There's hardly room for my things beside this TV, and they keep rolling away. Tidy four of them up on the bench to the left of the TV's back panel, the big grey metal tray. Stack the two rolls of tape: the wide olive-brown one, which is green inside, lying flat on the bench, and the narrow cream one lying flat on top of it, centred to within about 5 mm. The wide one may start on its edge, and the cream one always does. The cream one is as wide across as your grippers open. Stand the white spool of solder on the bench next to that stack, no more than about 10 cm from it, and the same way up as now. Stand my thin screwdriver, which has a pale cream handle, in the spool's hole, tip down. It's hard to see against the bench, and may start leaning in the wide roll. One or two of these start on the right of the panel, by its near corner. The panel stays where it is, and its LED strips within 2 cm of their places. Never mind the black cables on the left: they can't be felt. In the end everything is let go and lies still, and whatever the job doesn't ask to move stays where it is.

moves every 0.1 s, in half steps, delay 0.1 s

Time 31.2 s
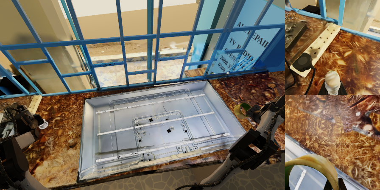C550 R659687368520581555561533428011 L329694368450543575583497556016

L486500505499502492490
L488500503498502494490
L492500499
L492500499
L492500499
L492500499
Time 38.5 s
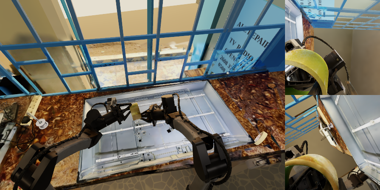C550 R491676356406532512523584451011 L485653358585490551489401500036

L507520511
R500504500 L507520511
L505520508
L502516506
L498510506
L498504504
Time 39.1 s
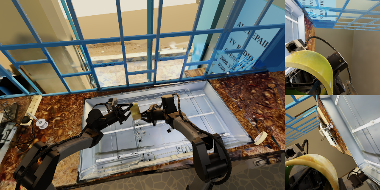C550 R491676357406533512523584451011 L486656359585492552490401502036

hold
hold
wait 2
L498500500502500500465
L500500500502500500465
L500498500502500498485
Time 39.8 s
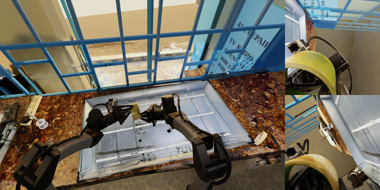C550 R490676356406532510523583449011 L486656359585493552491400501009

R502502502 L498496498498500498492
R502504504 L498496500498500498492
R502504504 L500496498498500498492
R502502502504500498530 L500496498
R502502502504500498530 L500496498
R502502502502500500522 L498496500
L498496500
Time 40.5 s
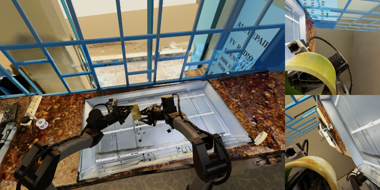C550 R491676357407534513524585453039 L486656359585493552490401504009

R498498496 L498496498
R500498496 L500496498
R519498481492494501500 L500496498
R541498467488490499500 L500496498
R566486469494492498500 L476522504503492514493
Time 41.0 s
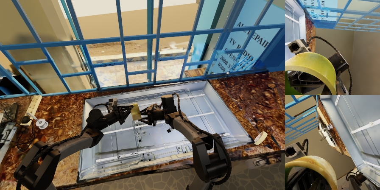C550 R492677355406534510525584452039 L486656359585493552489401504009

R591466483502498498500 L455546509502482530493
R607456492515508493500 L407570505499470548493
R613454492525514490500 L365578502498462558493
R632470479532524478500 L334576496497458568493
R653494469532534468500 L324578493495460574493
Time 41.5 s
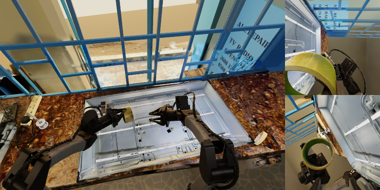C550 R513674356410538521526586455039 L469666360574513566513401505009

R669518464529544458500 L320580489486464579493
R675526467528546452500 L319586483478468583493
R675526471524546446500 L319582479470472582493
R676526473520544443500 L321572475466476582493
R677528471512542441506 L323550479464482578493
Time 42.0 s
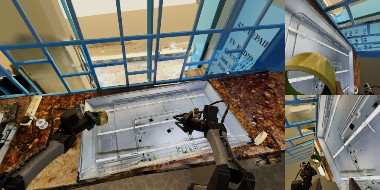C550 R549677351435552555535585461039 L433676360542547577552417522009

R677530469506540440506 L323534479462486575493
R675532465500536440500 L325538477457494573493
R673530462496534440500 L329556478449500570493
R673528462490528439500 L335590476437506564493
R675526465486526441500 L342608470430512557493
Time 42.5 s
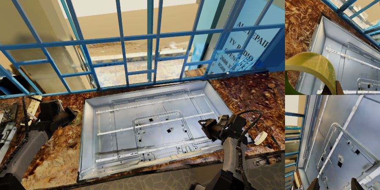C550 R585682346474567570551571451044 L397679362509572569577451542009

R679524469480520442500 L352618467426520549493
R683520469476518444500 L362620466427524541493
R681516469472512446505 L376614473434526531493
R679514465470508448505 L387606476440524522493
R677516463465504451500 L413586486455520515493
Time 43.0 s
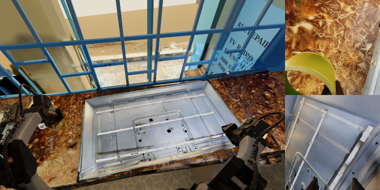C550 R620689342506579561562545436048 L369699363493593537588489546009

R675518461461502455500 L432570491467516510493
R669518462461500461500 L465562483475512506493
R665516464460500465500 L485560481480508503493
R645512466464498471500 L496556476484504499493
R626510471468498476500 L500554478486502497493
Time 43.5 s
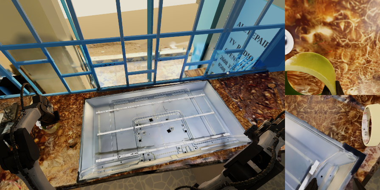C550 R654694338527586544569515429049 L360709364490596527591498541009

R590506474475498484500 L502554474486502497493
R566502479481500489500 L502554472486500497493
R536500481486502495500 L502546472486500497493
R517496483492502497500 L502538474486500495493
R507496484494502500500 L502532476486500495493
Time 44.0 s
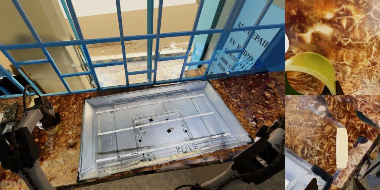C550 R667695337534587536571502429049 L360712363490596526591499541009

R505496486 L502532476486500495493
R505496486 L502530476488500497493
R507496488 L502528476488500497493
R507496490 L502524476488500497493
R504496494 L501520480490500497493
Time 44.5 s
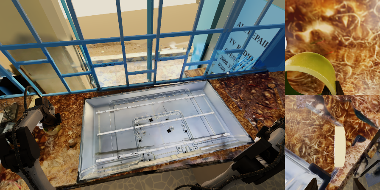C550 R667694335534588534570501429049 L360714362490597524591499541009

L501514484492500497493
R498504500 L503506490
L502502494
L502502496
hold
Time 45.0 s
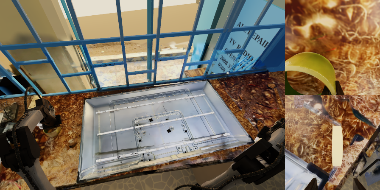C550 R667695335534588533570500429049 L360716361491597522591500540009

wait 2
R514508507
R527516514502500498500
R531532518
R529544518
R523544518
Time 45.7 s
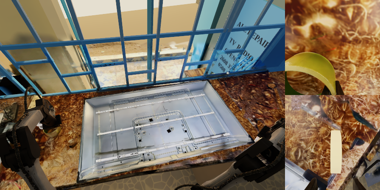C550 R670700337533589533570501429049 L360716361491597521591500540009

R523540520
R521528520
R519520519
R515516517504500496500
R513514515
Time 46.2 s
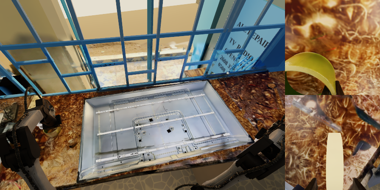C550 R673707338533589533570501429049 L360716361491597521591500540009

R509506513
R507500511
R505496508
R505496508
R504498506
R504498506
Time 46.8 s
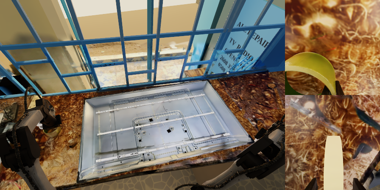C550 R674708339533588533570501429049 L360716361491597521591500540009

R502498506
R500500504
hold
hold
hold
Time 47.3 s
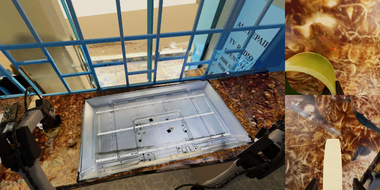C550 R675708339535587534570500428049 L360716361491597521591500540009

R498504500
R498504500
R498504500
R498502500
R498504500
R496504500
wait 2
R498502500498498502463 L500500500500500500531
R498502500498498502463 L500500500500500500531
R498502500498498502480 L500498500502500500522
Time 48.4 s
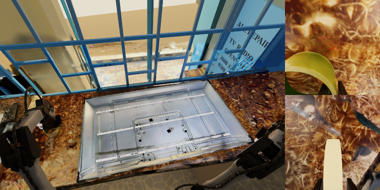C550 R675708340534588534570501428019 L361717360492598520591500540038

R498500498498500502494 L498494504
R498500498498500502494 L498494504
R498500500498500502494 L498492506
R484486493497500508504 L500472494500498500500
R471472488495500516500 L505454482494498498500
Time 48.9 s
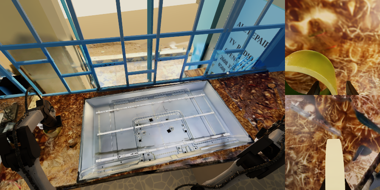C550 R675708339533588534570501428019 L361717360492598520591500540038

R473432492501500516500 L513420493502494496500
R482392501509502513500 L515386511512492497500
R473356512522502508500 L561378512520492495500
R455338517528502506500 L610384506523494490500
R399356513527498514500 L659404491519498483500
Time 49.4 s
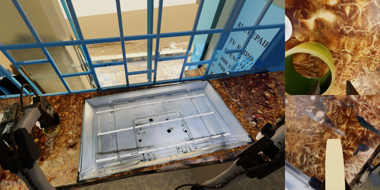C550 R671693341526589538570510429019 L366704359492597523590497544038

R361356510529494516500 L686428481514502477500
R335360510529490516500 L684442477510502473500
R320374519529484516500 L678444477510500471500
R322394521527482518500 L676440477508500471500
R324410519527482520500 L678436477508502471500
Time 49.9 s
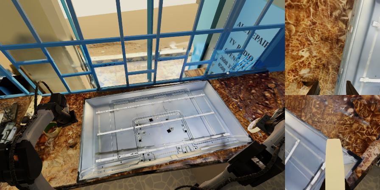C550 R644670343514584552572527436019 L402694356507596528591482539038

R324422517524478522500 L678436475504502470500
R320430517524476524500 L676438473502504468500
R316440517524472524500 L674436473498502468500
R314452515524470526500 L674426479500502468500
R313464512522466526500 L674422483500504470500
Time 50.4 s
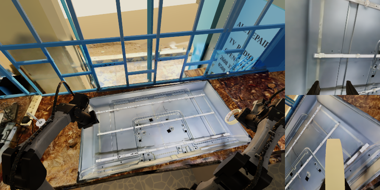C550 R610659347492578562577544454019 L437686351524593527589468533038

R313472512520464528500 L672432482496506472500
R313476512518458527500 L649450485492506475500
R317476513518456527500 L631464485489504479500
R320474515518454527500 L595474487491502485500
R322474515518452527500 L571474491493502487500
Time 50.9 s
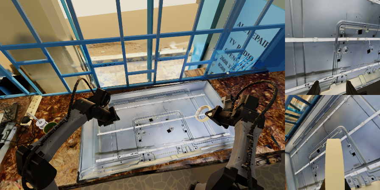C550 R572659350461571559577560479019 L466677349538589524586456528038

R320480515518448529500 L543480493497502492500
R322486515516448529500 L525486494498500494500
R325498513512448531500 L515490493
R326508515508446533500 L515490493
R330528516502448532500 L515490493
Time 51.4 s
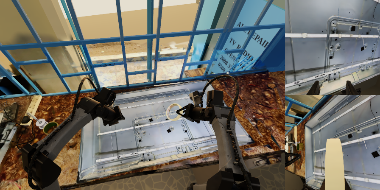C550 R536660353431560540568573508019 L469675349540589523584455529038

R333538514498450532500 L515490493
R337542508496452530500 L512490495
R341542507494454530500 L508492499
R363536506494462526500 L504492502
R381524507496468522500 L502494502
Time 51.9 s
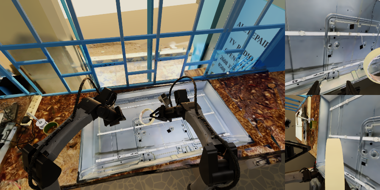C550 R503675353415552507552584517019 L471675348541588523584454528038

R413500512505478518500
R435484511509482517500
R463476507509490515500
R479474507507494511500
R490474501507496509500
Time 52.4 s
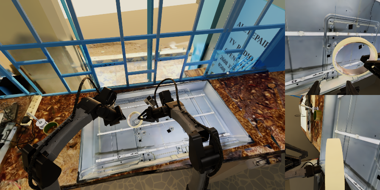C550 R492679355412547497546587519019 L471674349541588523584454528038

R490476501507496509500
R492478499505496508500
R492478499506496506500
R492480499506498506500
R494484500506498504500
